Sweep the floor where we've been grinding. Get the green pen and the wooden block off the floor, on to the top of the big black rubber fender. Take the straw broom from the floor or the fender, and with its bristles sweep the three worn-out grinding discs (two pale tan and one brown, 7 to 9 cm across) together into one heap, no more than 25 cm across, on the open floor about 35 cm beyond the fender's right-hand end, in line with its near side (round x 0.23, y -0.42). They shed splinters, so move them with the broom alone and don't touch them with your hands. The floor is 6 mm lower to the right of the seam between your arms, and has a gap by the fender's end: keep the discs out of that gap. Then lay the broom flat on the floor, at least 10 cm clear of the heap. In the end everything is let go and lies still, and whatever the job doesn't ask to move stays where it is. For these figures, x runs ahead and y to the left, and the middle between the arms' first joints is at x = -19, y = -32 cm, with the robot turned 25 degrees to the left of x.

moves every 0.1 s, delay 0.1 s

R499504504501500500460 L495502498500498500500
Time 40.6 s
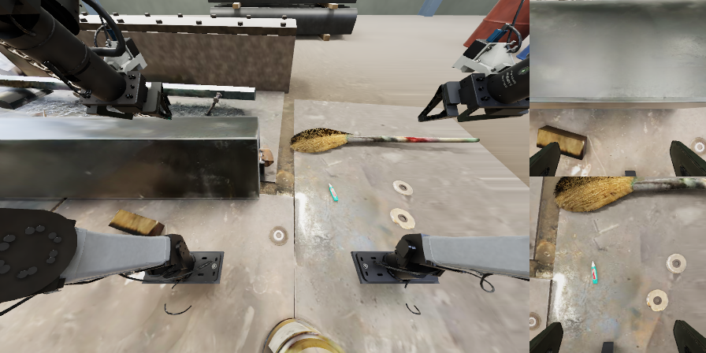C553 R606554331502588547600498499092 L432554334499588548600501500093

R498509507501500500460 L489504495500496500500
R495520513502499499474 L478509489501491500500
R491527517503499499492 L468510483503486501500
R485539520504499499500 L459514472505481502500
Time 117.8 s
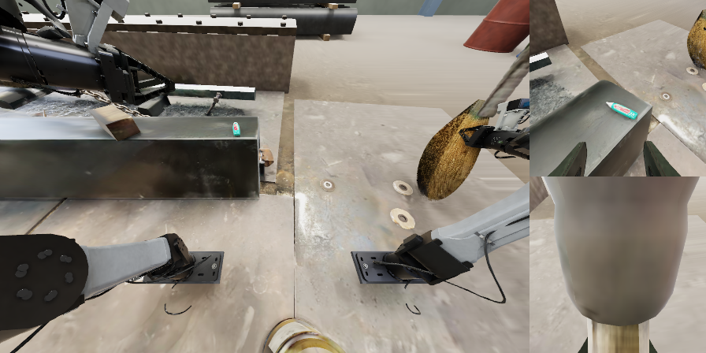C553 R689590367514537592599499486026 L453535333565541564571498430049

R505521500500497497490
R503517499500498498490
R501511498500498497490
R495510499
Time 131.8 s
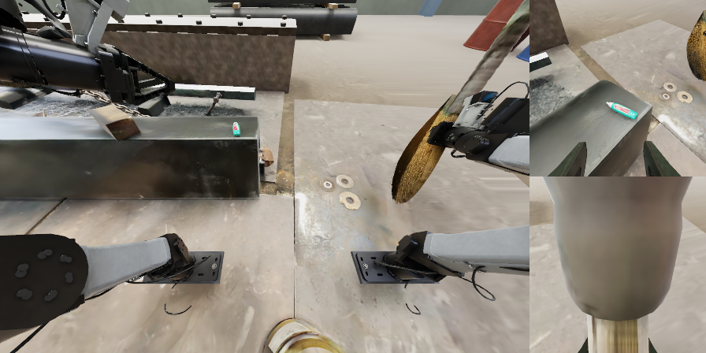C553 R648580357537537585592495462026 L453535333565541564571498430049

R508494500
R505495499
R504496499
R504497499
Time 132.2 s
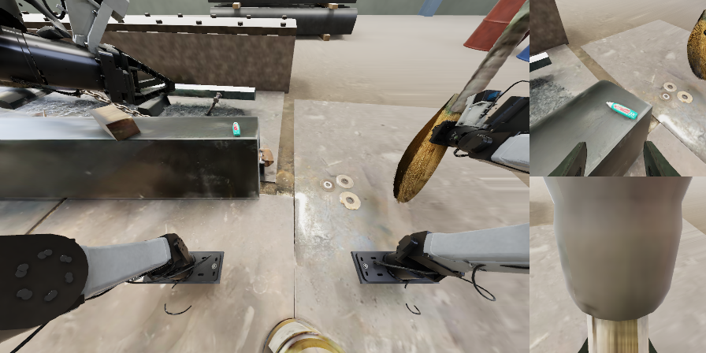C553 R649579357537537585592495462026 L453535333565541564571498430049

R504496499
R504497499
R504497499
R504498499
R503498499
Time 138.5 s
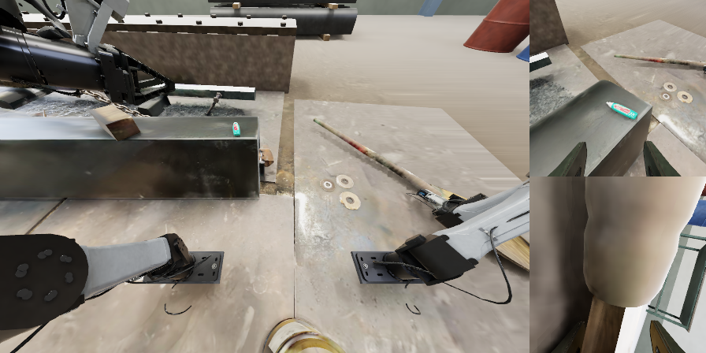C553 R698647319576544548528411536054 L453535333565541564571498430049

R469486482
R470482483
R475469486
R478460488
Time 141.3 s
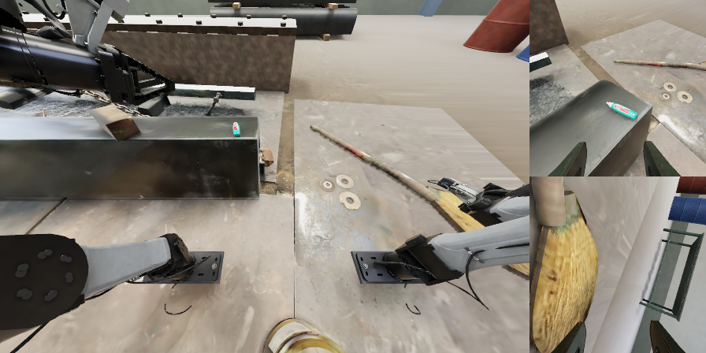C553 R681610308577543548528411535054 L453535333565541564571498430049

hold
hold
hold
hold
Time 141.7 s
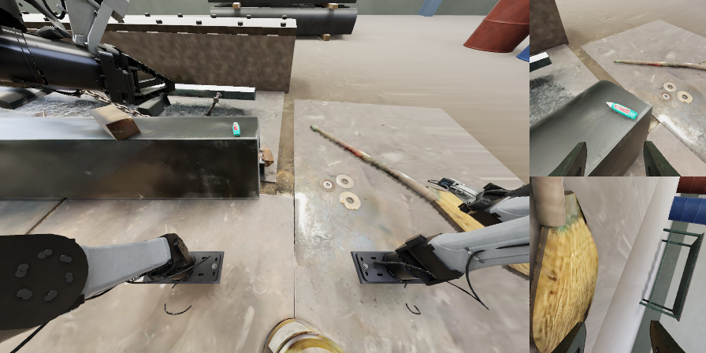C553 R681610308577543548528411535054 L453535333565541564571498430049

hold
hold
hold
hold
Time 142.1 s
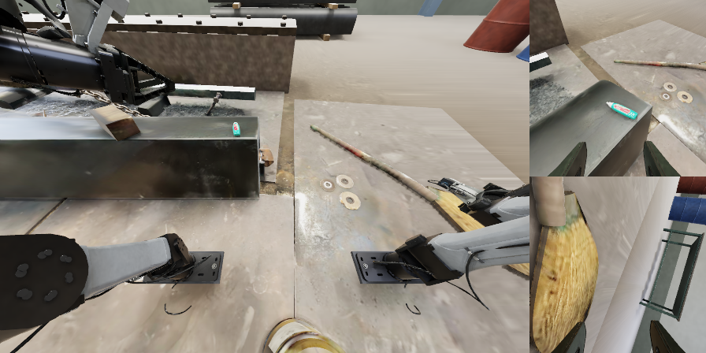C553 R681610308577543548528411535054 L453535333565541564571498430049

done
